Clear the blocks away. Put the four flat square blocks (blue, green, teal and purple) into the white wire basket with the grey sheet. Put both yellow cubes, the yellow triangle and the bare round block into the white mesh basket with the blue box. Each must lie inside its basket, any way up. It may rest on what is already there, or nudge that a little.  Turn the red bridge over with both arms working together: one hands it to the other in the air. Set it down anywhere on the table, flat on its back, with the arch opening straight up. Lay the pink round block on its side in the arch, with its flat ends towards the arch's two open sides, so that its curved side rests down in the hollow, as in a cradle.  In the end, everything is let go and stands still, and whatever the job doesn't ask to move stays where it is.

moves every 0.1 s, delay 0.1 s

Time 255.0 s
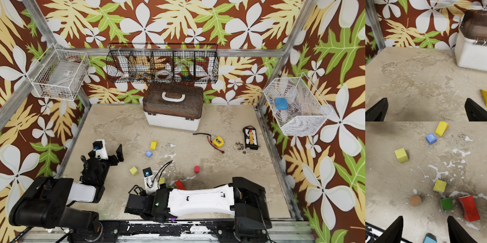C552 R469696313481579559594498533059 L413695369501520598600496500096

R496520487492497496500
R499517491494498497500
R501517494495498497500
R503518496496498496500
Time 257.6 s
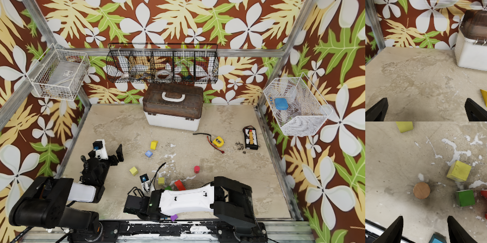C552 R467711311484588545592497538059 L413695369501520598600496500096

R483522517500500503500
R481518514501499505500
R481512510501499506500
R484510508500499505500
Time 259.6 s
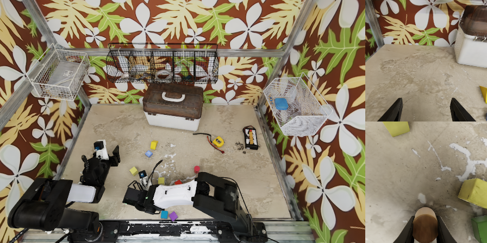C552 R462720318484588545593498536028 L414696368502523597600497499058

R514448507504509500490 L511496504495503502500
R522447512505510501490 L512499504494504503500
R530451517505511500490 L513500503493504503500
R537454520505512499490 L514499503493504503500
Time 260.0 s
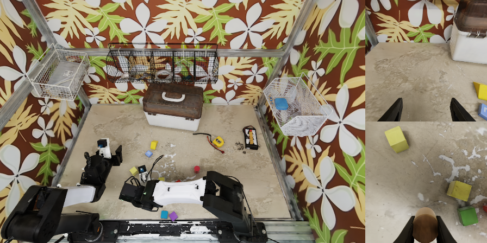C552 R463709319486587547595499531028 L418696369505528596600498495058

R531464517505510499490 L510497503495503503500
R532467518505510500490 L510497503495503503500
R535468519506510500490 L512498502494503503500
R541466522506511500490 L516496503494504503500
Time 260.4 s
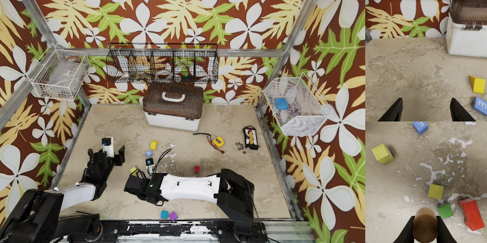C552 R471701323491587549597498523028 L421697369508535593600501491058

R537472519505509499490 L512493503496503502500
R538474518505509498490 L511495503495503503500
R539475517505509498490 L511496502494504503500
R544473519505510498490 L515495503493505503500
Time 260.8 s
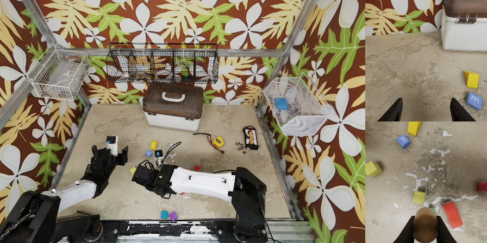C552 R480694329494585552599498514028 L426697369511542590599502487058

R538475517505509498490 L511493503496504502500
R538475516505509498490 L512494502495504502500
R540476516505509497490 L513495501494504503500
R544473518505510497490 L517493502494505503500
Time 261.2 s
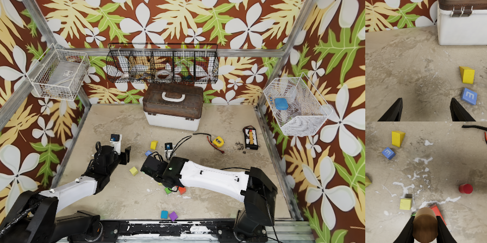C552 R489688334499584554600498505028 L429698369513548587598504483058

R538476515505508497490 L513493502496504502500
R538475514505507497490 L512496502495504502500
R539475515505507497490 L512498501493504503500
R543471518506508497490 L516497502492505503500
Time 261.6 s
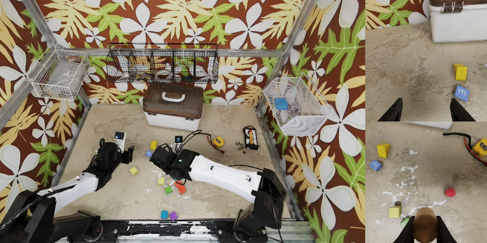C552 R499683339504584555600497496028 L433697369516553583597505478058

R536474515505507497490 L513497502494504503500
R535474514505507497490 L513501501493504503500
R536472515505507497490 L513503500492504503500
R541467518506509498490 L516501501491505503500
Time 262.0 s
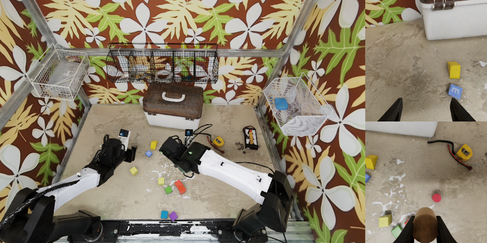C552 R508679344510583555599495488028 L437697369518558579596506474058

R534469514506507499490 L512498501493504502500
R534469513506506499490 L513499500493504502500
R536470514506507498490 L514501499492505503500
R541468517506508498490 L517501500491506503500
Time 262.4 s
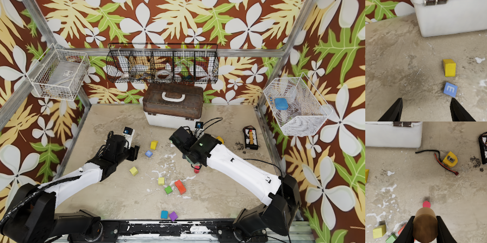C552 R518673349515581556598496480028 L441697370519564575595507470058

R533471513506507498490 L513500500493505502500
R532471512506506498490 L513500499493505502500
R534470512505507497490 L514502498492505502500
R540467515505508498490 L518502499491506503500
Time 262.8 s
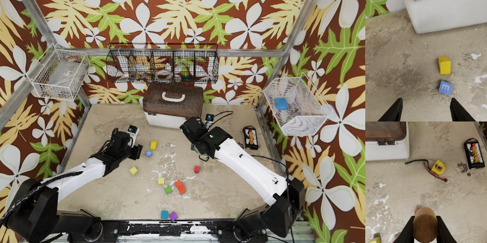C552 R527667354520580557596496472028 L444697370519569570594508466058

R533472511505506498490 L514500499492505502500
R531474510504506498490 L512502498492505502500
R532474510504506498490 L511504497491506502500
R536469514505507498490 L514506497490507502500
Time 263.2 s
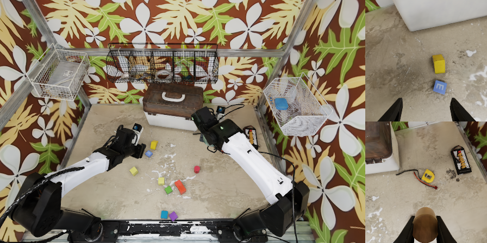C552 R537661359526578557593496463028 L448697370520574564592508462058

R530476511504506498490 L512504497492506502500
R528479511502505498490 L511505496492506502500
R529480513501506498490 L510506496491506502500
R534477516502507498490 L511508497490506502500
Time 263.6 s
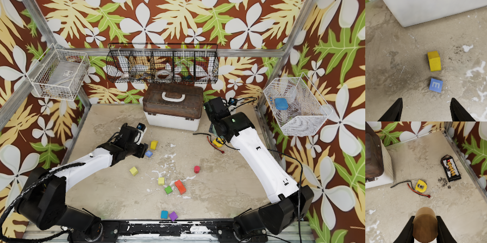C552 R547654364531576558590497456028 L450699370520579558590508457058

R527481511502505498490 L509506497492505501500
R525481510502504499490 L508508496492506502500
R527480512501505499490 L507509495491506502500
R533477516502507499490 L507511497490507502500
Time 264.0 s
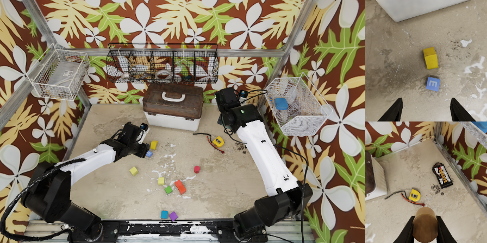C552 R557648369536574556586497449028 L452701370521583551588507453058

R526482511502505499490 L506508496492506501500
R525483509501505499490 L504509495492506501500
R527481510501505500490 L504511495491506502500
R534477515502506500490 L504513497490506502500
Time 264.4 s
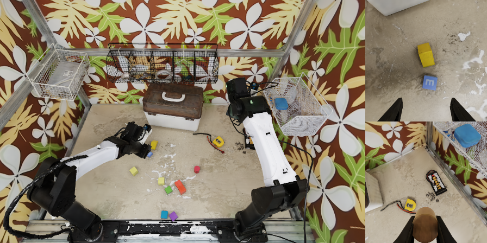C552 R566643374541573555581497442028 L453705370521587545585506448058

R527483509502505500490 L503510497492505501500
R525486507501504499490 L501511496491505501500
R523487506501503499490 L500510496491505501500
R525485509501503500490 L500510497491505502500
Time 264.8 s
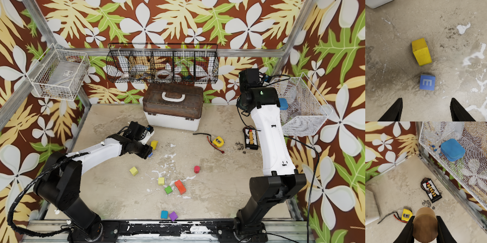C552 R576638378545572553577498436028 L454708370521590538583504444058

R525487507501504500490 L500510496492504501500
R515490503 L500506495493503501500
R510493501 L500505495494503500500
R509494500501500500490 L501505497494503500500
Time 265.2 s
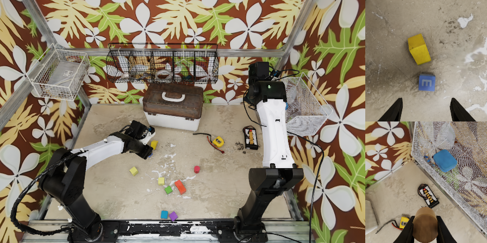C552 R583636381548571551574499433028 L454711369520592533581503441058

R512493501 L500505497494502500500
R512493502 L500506497494502500500
R510492503502501500490 L500505496494502500500
R509492503 L500504496494502500500
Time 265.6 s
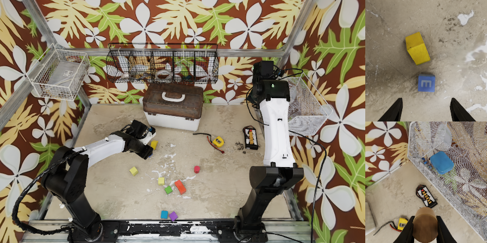C552 R587635382548572550573499432028 L454712369520593530580502440058

R508493502 L500504496495502500500
R508493501 L500504496495502500500
R506494500 L500503496495501500500
R503494500 L500503496495501500500
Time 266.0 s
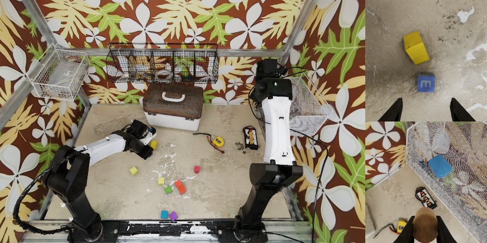C552 R589634383549572550573499431028 L454713369520594528579502439058

R501495499 L500502496496500500500
R501495499 L500501496496500499500
R501495499 L500501497496500499500
R501495499 L500501497497500499500
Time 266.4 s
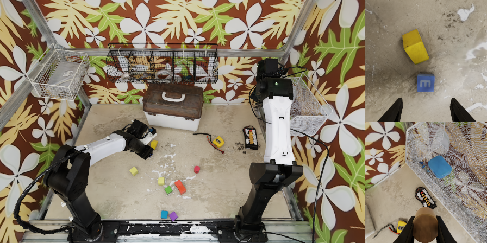C552 R590634383548572550573499432028 L454713369519594527579501438058

R501495499 L500501498
R501495499 L500501497
R501495499
R500496499
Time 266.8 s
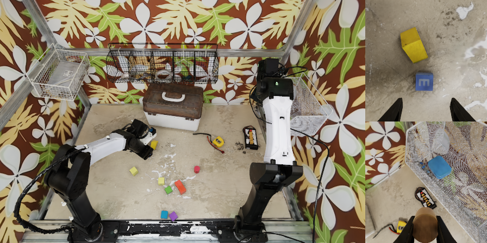C552 R590634383548572550573499432028 L454713368520595525579500438058

R500497499
R500498500
R500498500
R500498499
R500498499
R500498500
R500498500
R500498500
R500498500
R500498500
R500498500
R500498500
R500498500
R500498500
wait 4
R506500499501504498490 L500502502
R512501499502508497490 L501503504
R521502499503513495490 L501505505
R528504498503517493490 L502507507
